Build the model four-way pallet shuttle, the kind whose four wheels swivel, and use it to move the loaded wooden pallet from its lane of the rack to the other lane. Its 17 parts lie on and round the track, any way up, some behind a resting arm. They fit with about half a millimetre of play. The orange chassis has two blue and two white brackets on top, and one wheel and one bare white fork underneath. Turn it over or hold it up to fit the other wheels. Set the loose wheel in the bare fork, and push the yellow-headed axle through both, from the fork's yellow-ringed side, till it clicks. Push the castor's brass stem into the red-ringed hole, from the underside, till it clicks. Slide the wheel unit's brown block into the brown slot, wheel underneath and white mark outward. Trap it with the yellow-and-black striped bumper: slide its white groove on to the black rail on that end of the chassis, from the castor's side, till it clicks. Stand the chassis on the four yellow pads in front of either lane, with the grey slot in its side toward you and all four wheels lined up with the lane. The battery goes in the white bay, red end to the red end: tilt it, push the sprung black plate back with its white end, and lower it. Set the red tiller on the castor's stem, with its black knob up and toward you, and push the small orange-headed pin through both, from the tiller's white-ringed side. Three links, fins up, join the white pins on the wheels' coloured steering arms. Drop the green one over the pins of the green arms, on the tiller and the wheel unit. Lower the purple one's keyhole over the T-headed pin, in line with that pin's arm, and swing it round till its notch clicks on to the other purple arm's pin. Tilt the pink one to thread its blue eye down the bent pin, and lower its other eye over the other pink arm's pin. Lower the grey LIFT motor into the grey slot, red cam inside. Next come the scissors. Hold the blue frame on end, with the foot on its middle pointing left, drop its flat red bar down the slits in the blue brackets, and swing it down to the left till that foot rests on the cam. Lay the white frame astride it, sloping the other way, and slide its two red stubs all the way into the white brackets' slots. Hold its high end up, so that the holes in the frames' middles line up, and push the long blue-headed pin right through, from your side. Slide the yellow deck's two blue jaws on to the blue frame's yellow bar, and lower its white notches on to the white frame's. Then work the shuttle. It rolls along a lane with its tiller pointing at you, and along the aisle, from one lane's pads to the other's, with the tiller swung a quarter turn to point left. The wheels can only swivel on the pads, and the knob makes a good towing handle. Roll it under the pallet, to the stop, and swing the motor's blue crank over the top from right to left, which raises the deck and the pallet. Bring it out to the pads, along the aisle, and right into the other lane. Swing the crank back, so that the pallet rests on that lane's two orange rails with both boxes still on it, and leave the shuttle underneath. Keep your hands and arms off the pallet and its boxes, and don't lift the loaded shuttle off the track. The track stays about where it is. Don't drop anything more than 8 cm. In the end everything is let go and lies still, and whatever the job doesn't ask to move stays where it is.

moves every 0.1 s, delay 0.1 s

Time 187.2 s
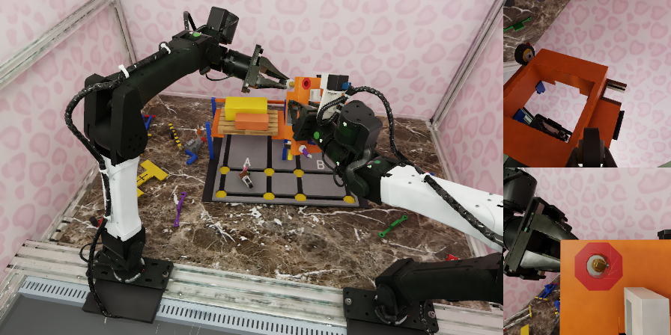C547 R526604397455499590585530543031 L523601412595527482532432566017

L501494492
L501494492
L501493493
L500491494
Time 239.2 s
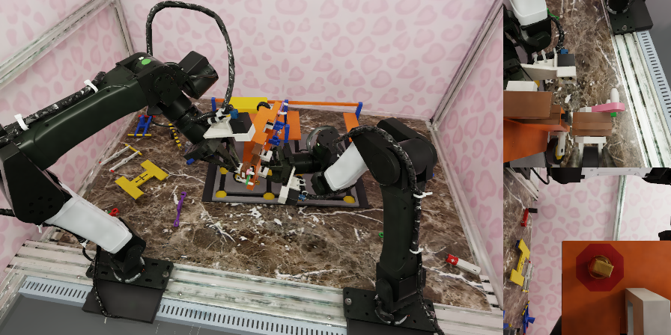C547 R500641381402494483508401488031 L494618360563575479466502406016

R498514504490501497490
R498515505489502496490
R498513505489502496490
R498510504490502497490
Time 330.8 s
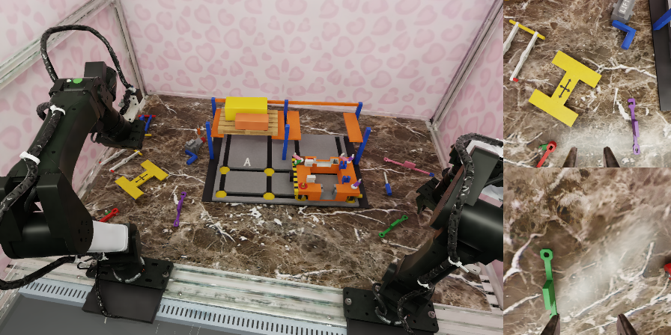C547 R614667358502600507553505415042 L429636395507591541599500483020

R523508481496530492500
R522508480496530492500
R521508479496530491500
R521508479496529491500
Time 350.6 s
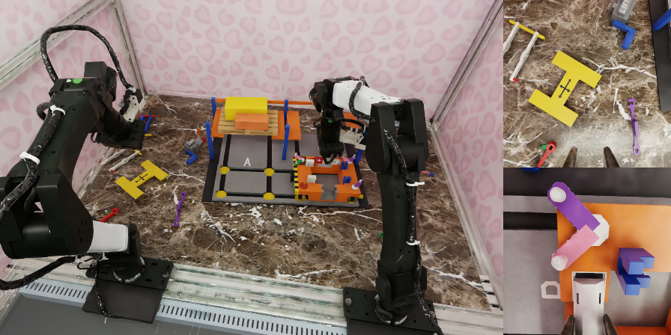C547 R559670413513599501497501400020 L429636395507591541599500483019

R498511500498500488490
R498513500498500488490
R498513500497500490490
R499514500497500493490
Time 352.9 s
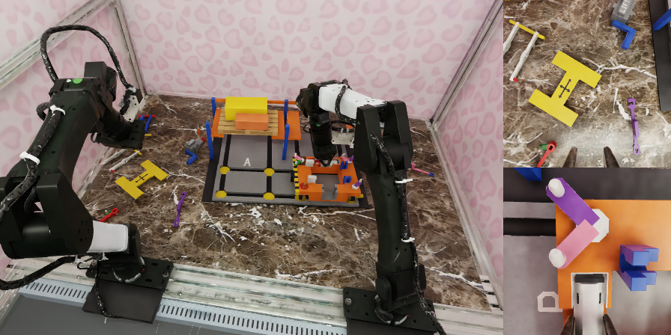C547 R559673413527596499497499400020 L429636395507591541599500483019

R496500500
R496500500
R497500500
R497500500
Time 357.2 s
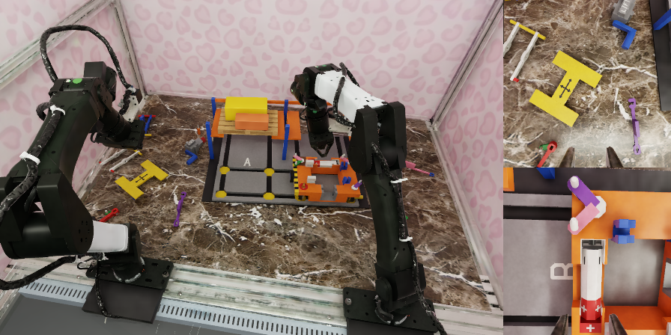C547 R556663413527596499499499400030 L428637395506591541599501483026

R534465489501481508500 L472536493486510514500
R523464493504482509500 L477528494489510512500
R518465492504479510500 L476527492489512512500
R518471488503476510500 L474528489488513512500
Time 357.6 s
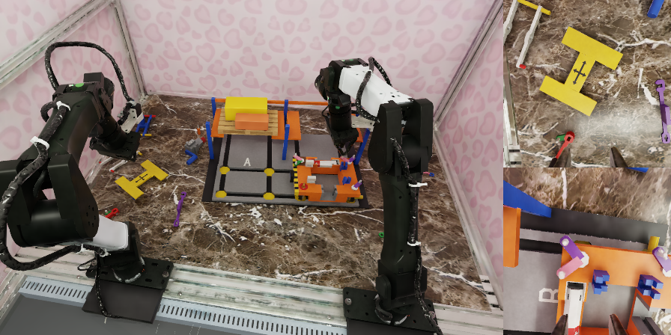C547 R568655410525597499510496401030 L421646393500596529597508476029

R511480489502479509500 L479525490489511510500
R514477488504478508500 L478527487486513510500
R517475487506476508500 L477528484485514510500
R511480489505480507500 L481523485487511508500
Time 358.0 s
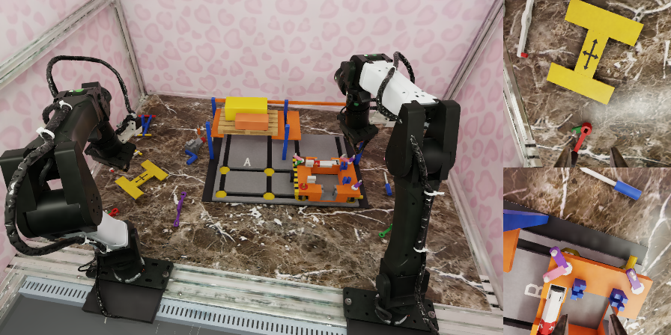C547 R575650404520598501529495404030 L414653390494598519593513465029

R513477488507479507500 L480526480485513507500
R514478487508476507500 L479526478484515507500
R516480479508472506500 L476531471480517506500
R518476478510471506500 L477532468478518505500
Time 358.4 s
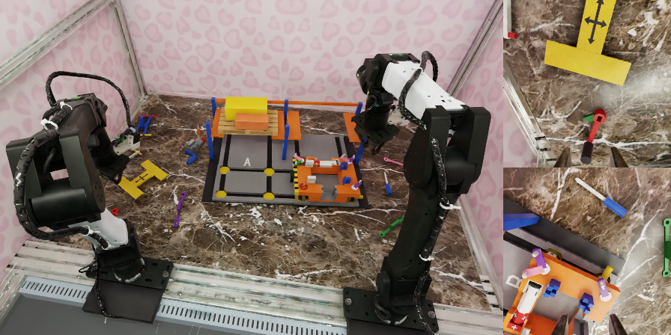C547 R583645397515599505546497411030 L408660385489599507588513454029

R516477479511470504500 L481527469479518504500
R513480480512469503500 L484524470481517503500
R510485481512468502500 L488519473483515501500
R508487481512468501500 L490516475485513500500
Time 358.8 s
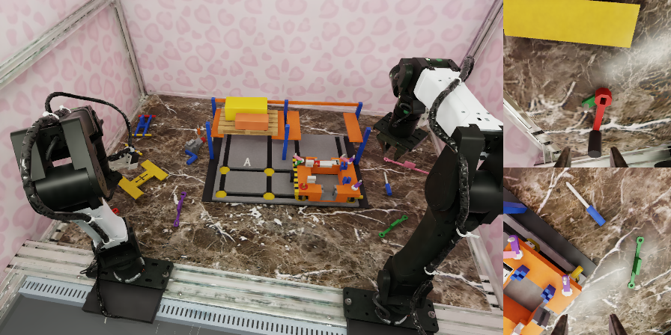C547 R591639387511599512565502424030 L402668377486599492580507440029

R507488483513468499500 L494510481488509500500
R505489484514468498500 L498506485491506500500
R504491484514468496500 L501504488493504499500
R503492487514470495500 L502504489494503499500
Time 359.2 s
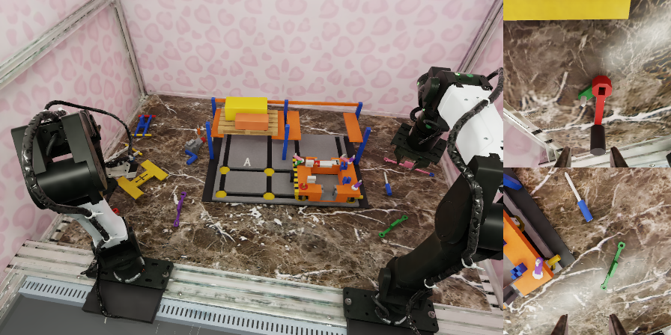C547 R596637376508598520582505443030 L400671374484598487575504434029

R500493496513476496500 L502504489494502499500
R499495500513478496500 L502504488494501499500
R498496502512480497500 L502503490495501499500
R498497501512482497500 L502502492496501499500
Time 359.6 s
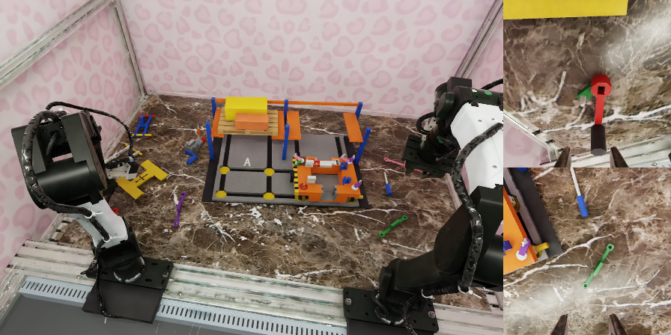C547 R598637369508596526592503461030 L400671374484598486574503433029

R498494503512484497500 L502501494497500499500
R497494508511487498500 L501501496
R497495508511488498500 L501500497
R497496508511489498500
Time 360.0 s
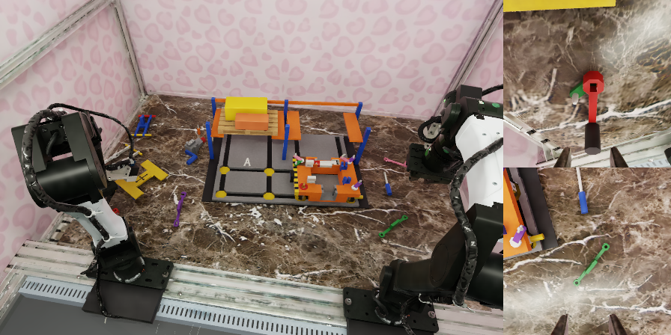C547 R599637366508595530596501471030 L400672372484597483574500432029

R498496505511489498500
R498495505511488497500
R498494508511490498500
R496495510510492499500
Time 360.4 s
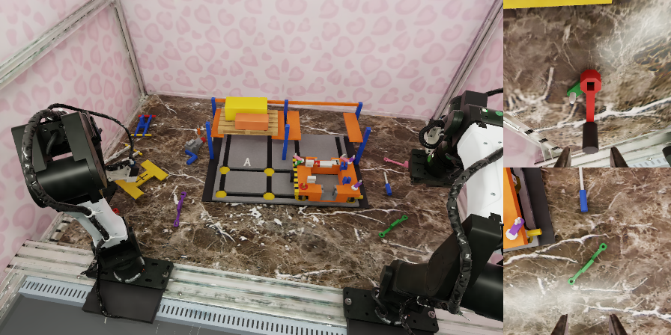C547 R599638364509594532598498478030 L400672372485597483574500432029

R496494513509494500500
R496495513509495500500
R497495513509496501500
R497495513509496501500
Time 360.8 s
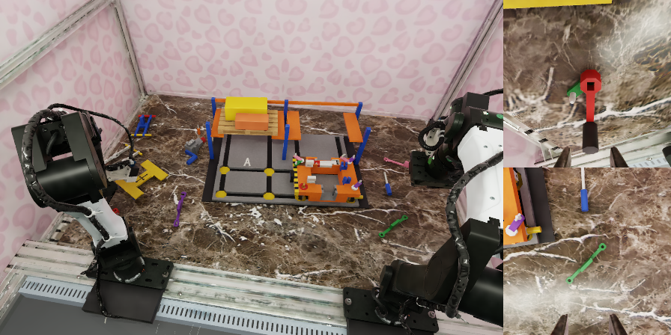C547 R599638363509594533598498481030 L400672372485597483574500432029

R497495512508497501500
R498495510506498500500
R500497506504499500500
R500499503
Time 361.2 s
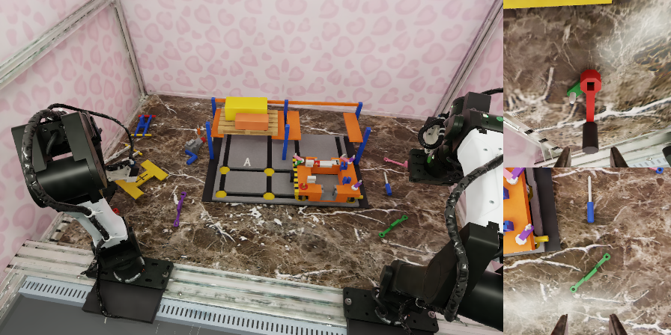C547 R598637366507592540599500483030 L400672372485597483574500432029

hold
hold
hold
hold
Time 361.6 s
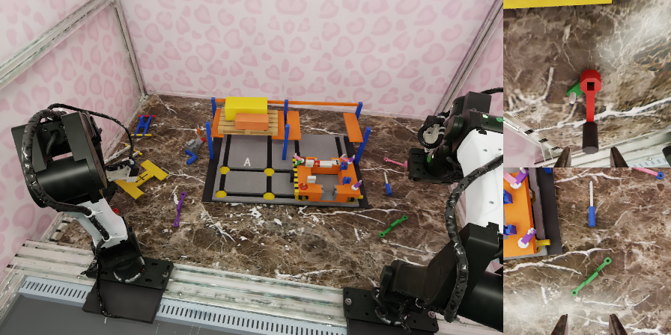C547 R598637367507591541599500484030 L400672372485597483574500432029

L498511499501500501500
L496519497502501501500
L496519497
L494517502503501502500
L493515506504502502500
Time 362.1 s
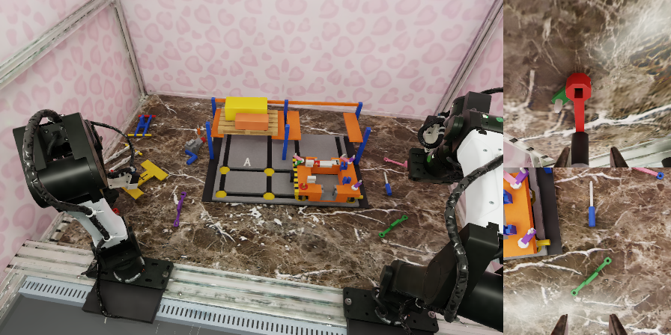C547 R598637367507591541599500484030 L400677369485597482575499433029

L493516505503502502500
L494513504502502501500
L495512504
L496511504
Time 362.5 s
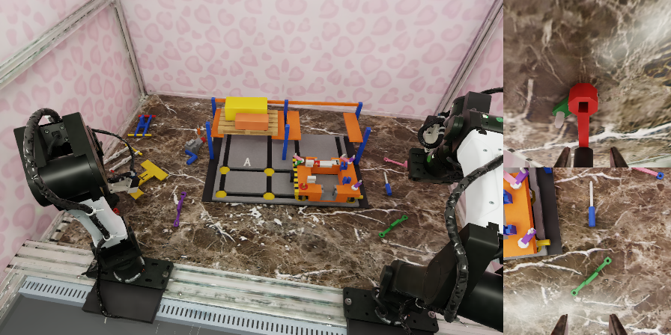C547 R598637367507591541599500484030 L399680369484597484574501433029

L496512503
L497509503
L496509502
L497510502
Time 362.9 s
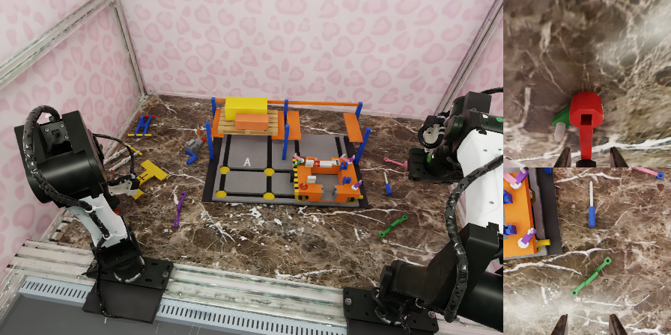C547 R598637367507591541599500484030 L399683369484598485574502433029

L498509501
L498506502
L498503503
L498503503
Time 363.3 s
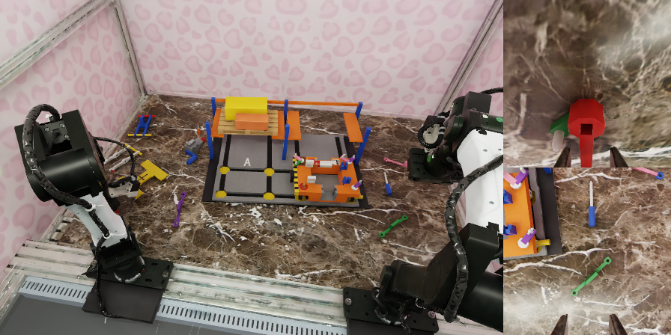C547 R598637367507591541599500484030 L398684369484598485574502433029

L498503502
L499503502
L499502501
hold
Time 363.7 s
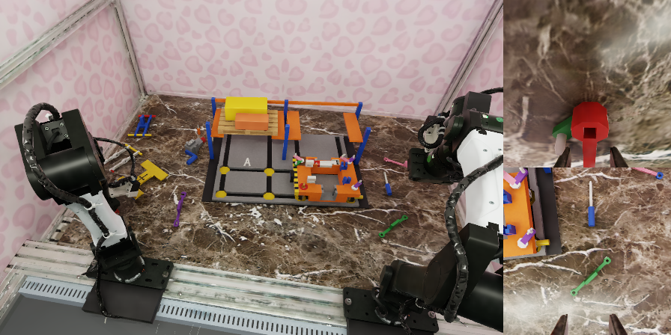C547 R598637367507591541599500484030 L398685369484598485574502432029

hold
hold
L500500499500500500471
L500500499500500500471
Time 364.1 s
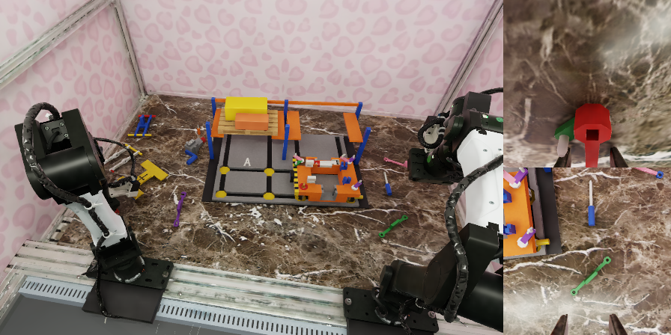C547 R598637367507591541599500484030 L398685370484598485573502432021

L500500500500500500489
L501500499500500500494
L500500499500500500494
L501500499500500500494
L501500499
L501500499
L501500499
L500500499
R499499501 L501488500
R498499501500498500500 L501476501
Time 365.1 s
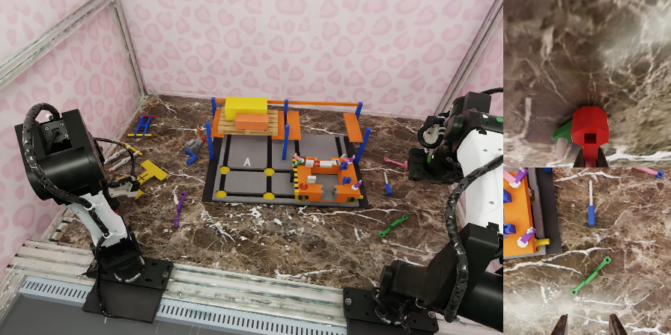C547 R598637367507591541599500484030 L398685369483598486573502432008

R498499501 L508472510502499500494
L514470523505498501494
R499499501 L522477529507497500494
R499499501 L527483530507495498494
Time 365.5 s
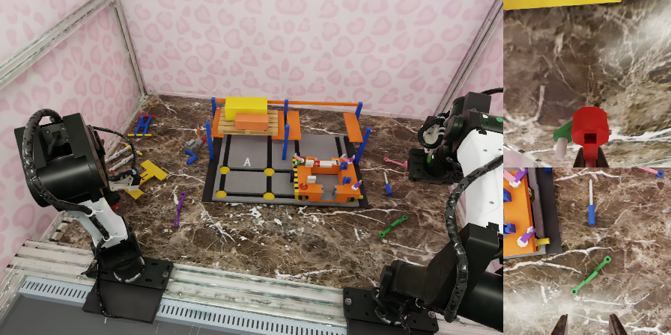C547 R598637366507591540599500484030 L401679372483598487572504431008

R499499501 L530485529508492498494
L531485530509491497494
L533486528508490496494
L534487527508490496494
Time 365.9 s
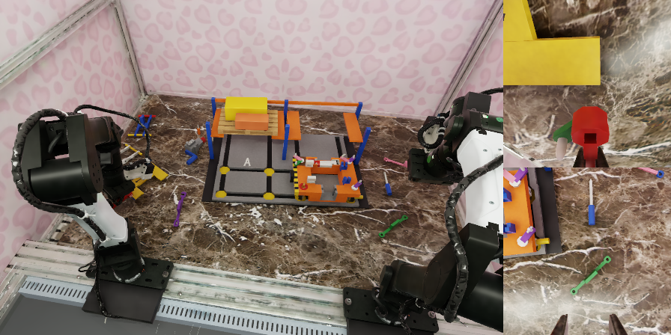C547 R598637366507591540599500484030 L410676380484598492573507432008

L536487525507490495494
L538487523507490495494
L539487521506490495494
L539486519506490494494
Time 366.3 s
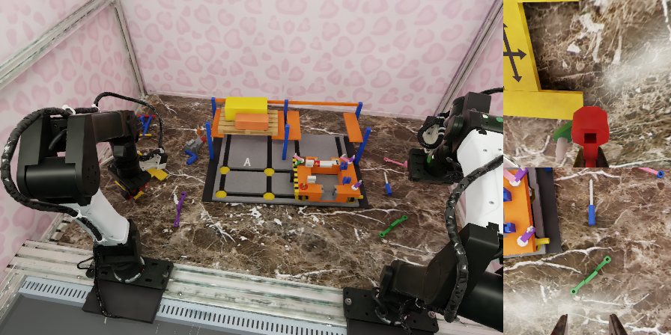C547 R598637366507591540599500485030 L421673385487599497576508435008

L540487517505490494494
L541486515505490494494
L542486512504490493494
L542486510504490493494
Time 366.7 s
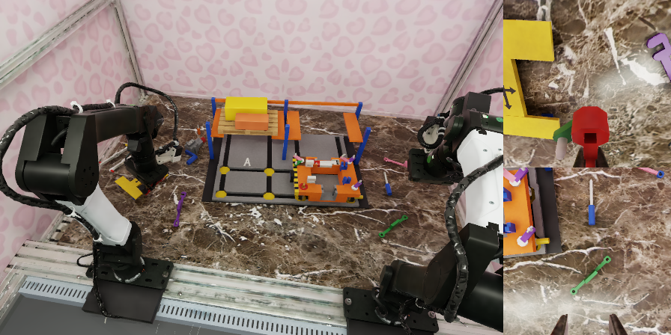C547 R598637366507591540599500485030 L432671389491600500579507439007

L542486507503490493494
L543486506502490493494
L544486503502490493494
L544486502502490492494
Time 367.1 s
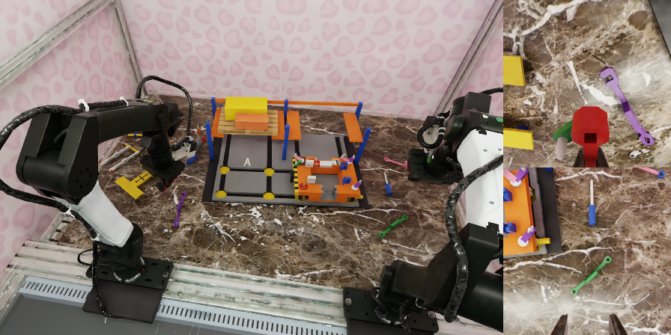C547 R598637366506591540599500485030 L445669389495600501582505442007

L543485498501491492494
L543485497500491492494
L543485495500491493494
L543485493499491493494
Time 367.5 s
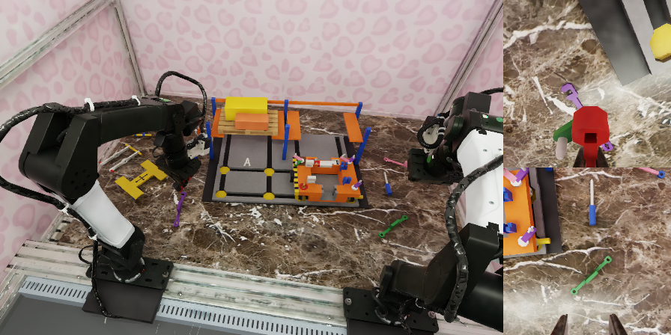C547 R598637366506591541599500485030 L457666387500600501584500446007

L542485490499491493494
L541485489498491493494
L540485486498491493494
L540485484497491493494
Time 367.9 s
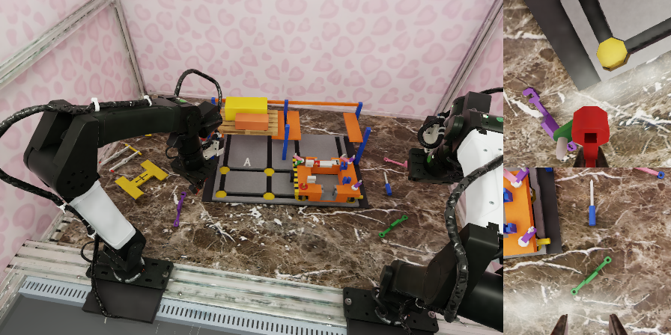C547 R598636366506591541599500485030 L468663383505600500586496449007

L539484482497492493494
L539484481496492494494
L537484479496492494494
L536484477496492494494
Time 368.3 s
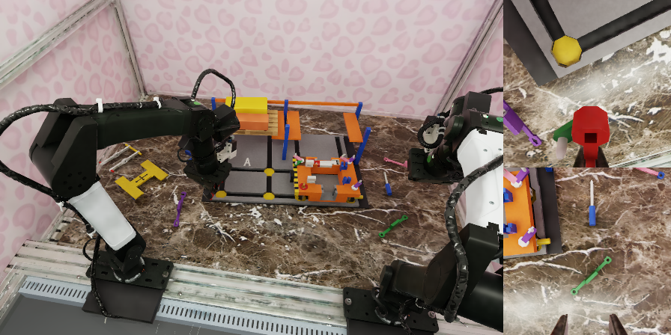C547 R598636367506591541599500485030 L478661376509600498588491453007

L534484474495492495494
L534484473495492495494
L533483472494492495494
L531484471494492495494
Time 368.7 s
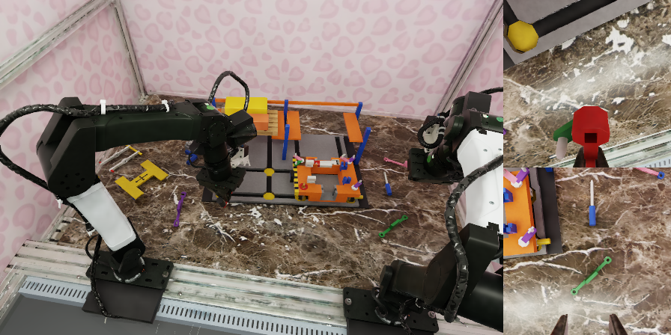C547 R598636367506591541599500485030 L487658368512599494589487456007

L529490473493492498494
L528496475492493500494
L524510486492494505494
L521520494492495509494
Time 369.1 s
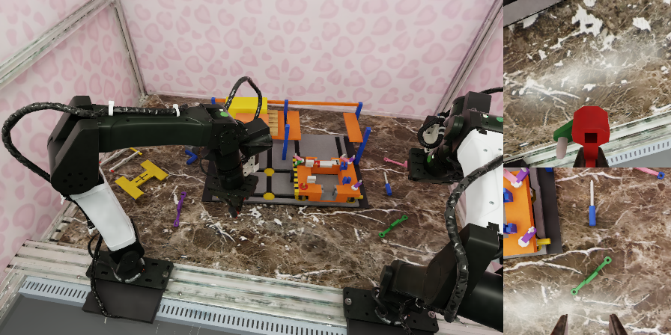C547 R598636367506591541599500485030 L495657360511599489591485460007

L517527500493496511494
L516529501493497511494
L514528500494498510494
L514525500494499508494
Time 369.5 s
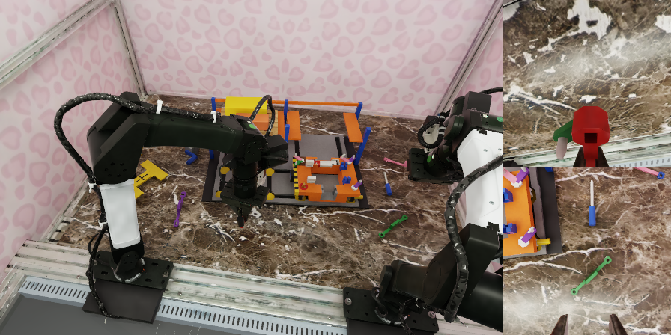C547 R598636367506591541599500485030 L498669360497598482593496464007

L512518499496499505494
L510514498497499503494
L510511499
L510511499498499500494
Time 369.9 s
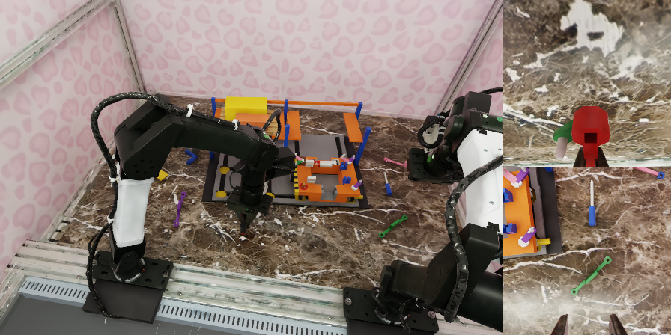C547 R598636367506591541599500485030 L498677360489597477593502464007

L509510498
L508508498
L506507498
L505508498
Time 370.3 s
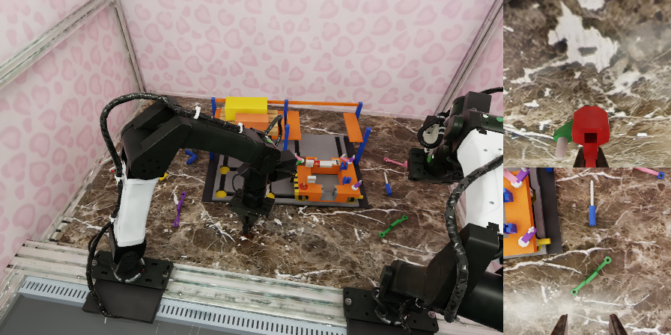C547 R598636367506591541599500485030 L500680360490597477593502464007

L503510497
L501511497498498502494
L501509497
L502506497
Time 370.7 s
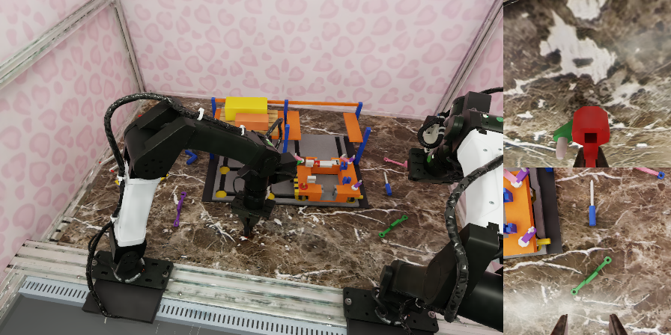C547 R598636367506591541599500485030 L500682361490597477593501464007

L502503497
L501502497
L501501497
L501501497
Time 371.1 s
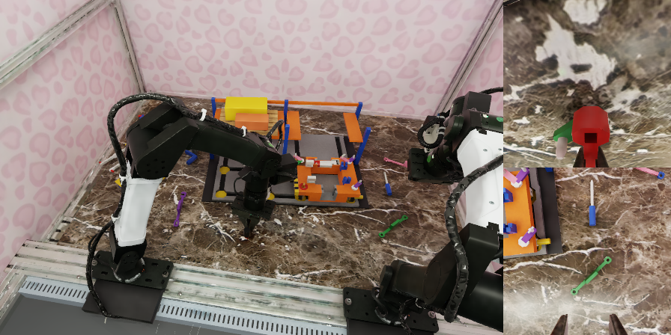C547 R598636367506591541599500485030 L501683361489597477594502465007

L501500498
L501498499
L501498499
L501498500
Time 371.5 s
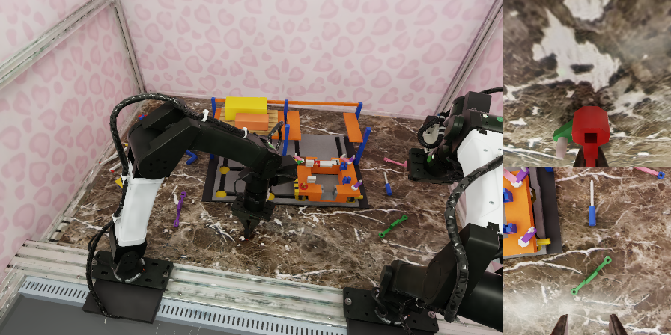C547 R598636367506591541599500485030 L500684360489596476594502466007

L501498500
L501498500
hold
hold
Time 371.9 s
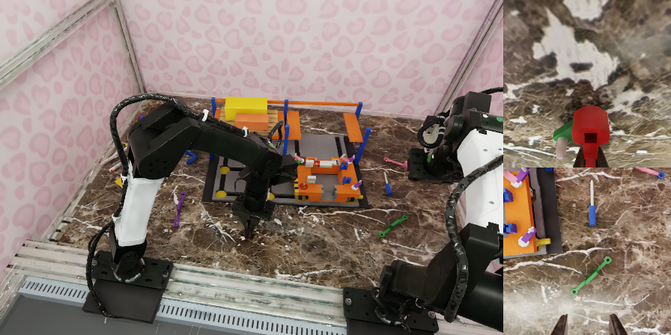C547 R598636367506591541599500485030 L501683360489596476594502466007

hold
L501502499
L502504497500501500494
L502505497
L502506497500501499494
L502505499
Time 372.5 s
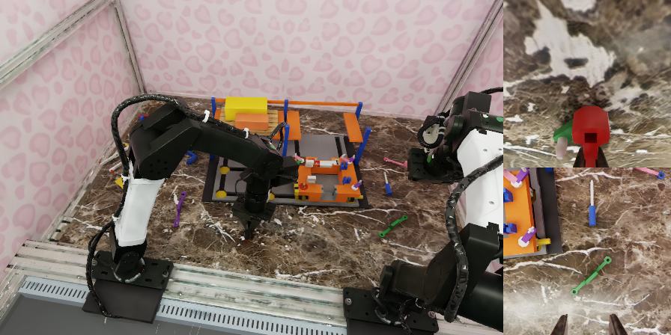C547 R598636367506591541599500485030 L501684359488596475594503465007

L501504500
L500504500
L500504500
L499504500
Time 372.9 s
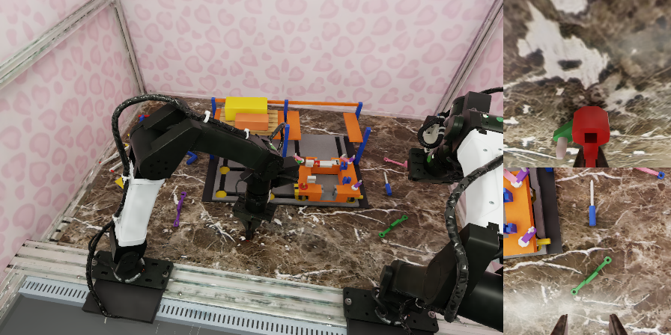C547 R598636367506591541599500485030 L501684359489596476594502465007

L499504499
L498503499
L499502500
hold
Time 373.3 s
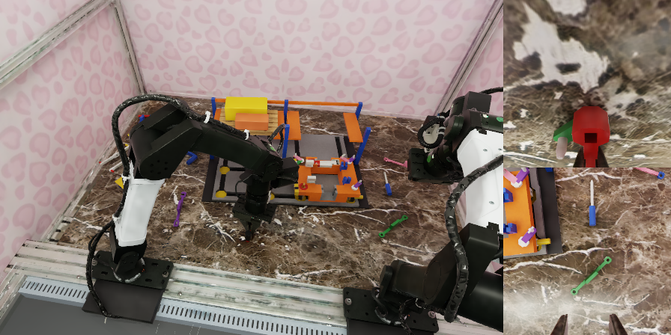C547 R598636367506591541599500485030 L501685359489596476594501465007

hold
hold
L499500500500501500524
L499500500500501500524
L499500500500500500517
